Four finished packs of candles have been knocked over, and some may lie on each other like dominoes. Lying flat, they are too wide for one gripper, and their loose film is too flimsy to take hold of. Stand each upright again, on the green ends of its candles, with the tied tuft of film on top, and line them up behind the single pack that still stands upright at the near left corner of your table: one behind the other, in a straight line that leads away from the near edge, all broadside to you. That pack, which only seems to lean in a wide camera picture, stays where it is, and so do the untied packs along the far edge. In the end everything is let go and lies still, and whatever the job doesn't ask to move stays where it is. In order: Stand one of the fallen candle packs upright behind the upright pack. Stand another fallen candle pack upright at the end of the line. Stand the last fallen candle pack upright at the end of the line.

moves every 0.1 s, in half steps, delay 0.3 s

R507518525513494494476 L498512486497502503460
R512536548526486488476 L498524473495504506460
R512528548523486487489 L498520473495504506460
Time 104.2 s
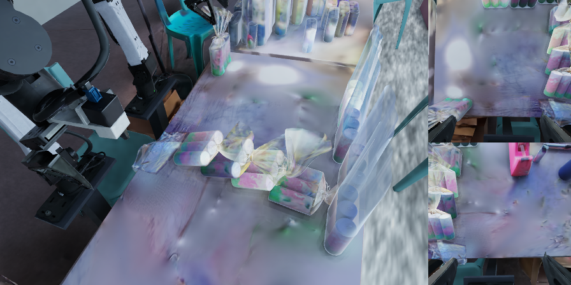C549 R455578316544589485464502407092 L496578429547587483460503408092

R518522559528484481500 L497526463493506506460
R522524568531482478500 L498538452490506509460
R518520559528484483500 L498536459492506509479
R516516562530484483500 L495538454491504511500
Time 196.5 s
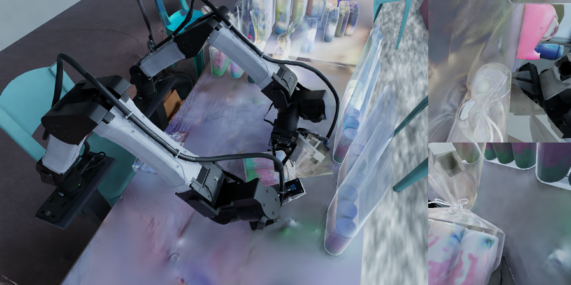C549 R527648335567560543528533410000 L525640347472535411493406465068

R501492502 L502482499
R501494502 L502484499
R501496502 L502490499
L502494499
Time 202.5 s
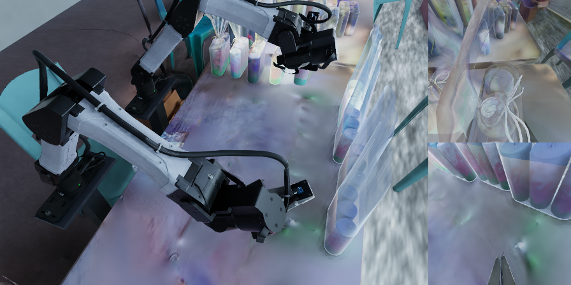C549 R527634325569560541528531409000 L563621438544544578587501450039

L488538545529484508490
L488534545529484508490
L488534545529486506490
L488532543529486506490
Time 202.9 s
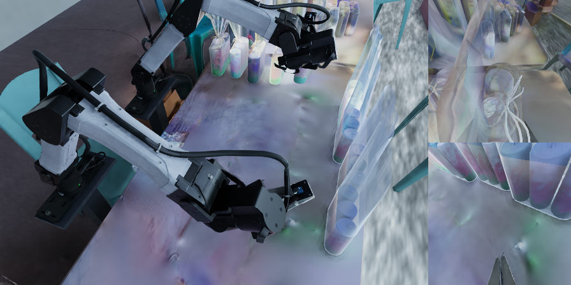C549 R527634325569560541528531409000 L563623443542542580589500454039

L485532542529486508490
L487524539529486508490
L487522535529488508490
L489520533529488508490
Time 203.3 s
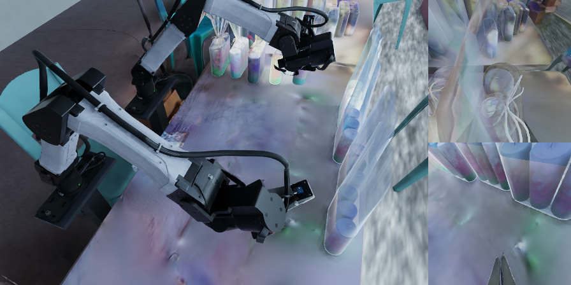C549 R527634325569560541528531409000 L563626445540542581590500456039

L488520531529488508490
L488518531529488508490
L488518531529488508490
L490512528527490507490
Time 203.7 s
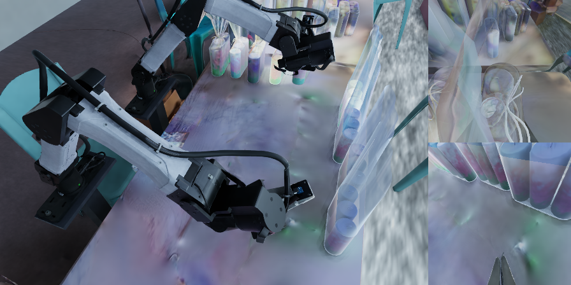C549 R527634325569560541528531409000 L563626446540542581590500456039

L490496524523490501490
L492482517520492498490
L493478512516494497490
L498482507511496497490
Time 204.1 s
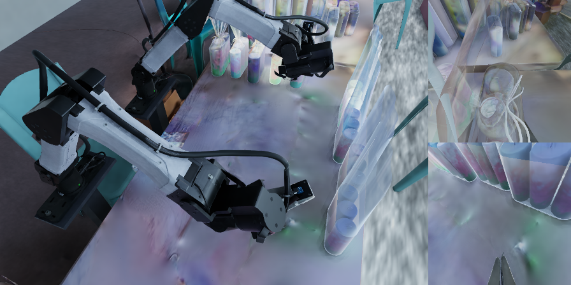C549 R527634325569560541528531409000 L562631448536540584591506458039

L499488504508498498490
L501492502
hold
hold
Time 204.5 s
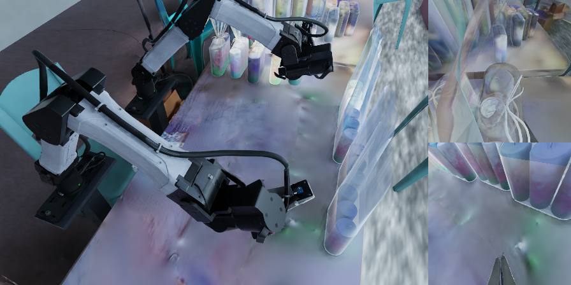C549 R527634325569560541528531409000 L562629450534533588592508461039

hold
hold
L499514502
L498528507498498501490
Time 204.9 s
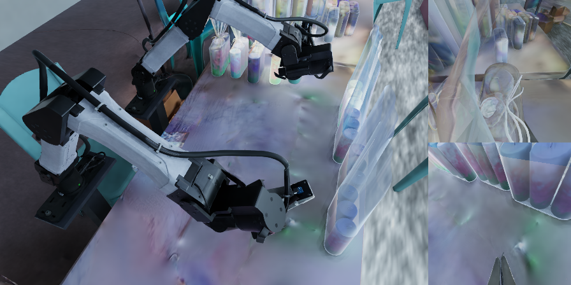C549 R527634325569560541528531409000 L561629450534532588592509461039

L494530508
L491536511
L491536511
L490530509
L492528507499500502509
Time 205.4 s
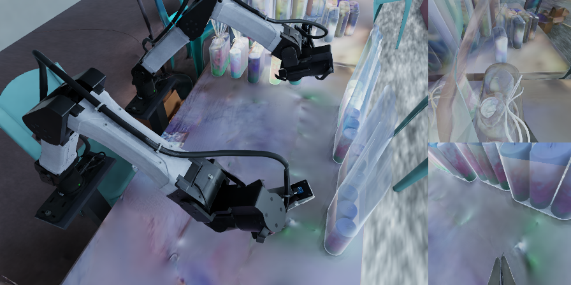C549 R527634325569560541528531409000 L562630451534532588592508462039

L493526504
L494524502
L494522502
L494520502499500504515
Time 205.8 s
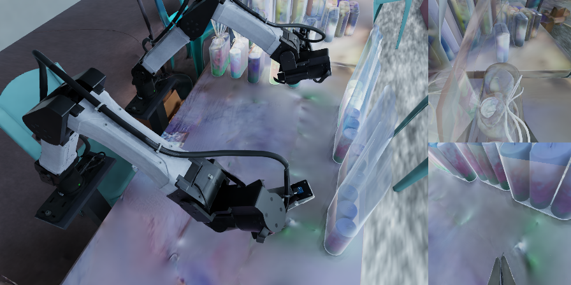C549 R527634325569560541528531409000 L561633452534532589592507462040

L494518502499500504515
L500516500497500505512
L505518494493502506505
L507520494492502507500
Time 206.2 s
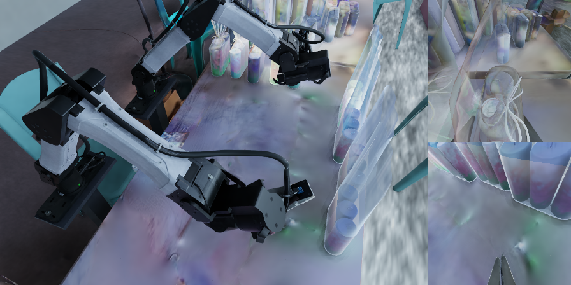C549 R527634325569560541528531409000 L561634452534530589593506463046

L507524494491504505500
L503530495491504505500
L503532495492504507500
L498534494492504509500
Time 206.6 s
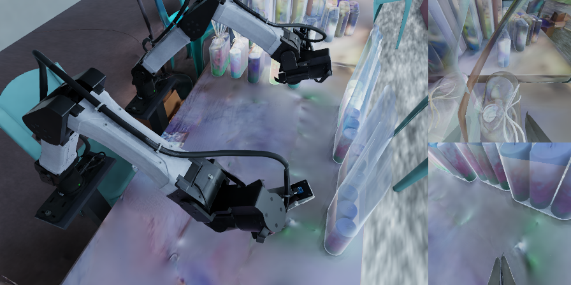C549 R527634325569560541528531409000 L562631452533528590593507464058

L498534494492504509500
L498534494492504509500
L499530496492502509500
L498522499495502506500
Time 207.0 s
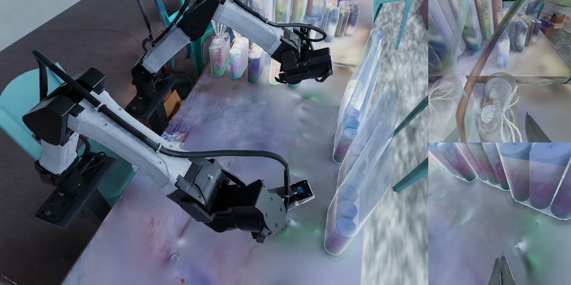C549 R527634325569560541528531409000 L562631452533528590593506464058

L498512499
hold
hold
L500494500
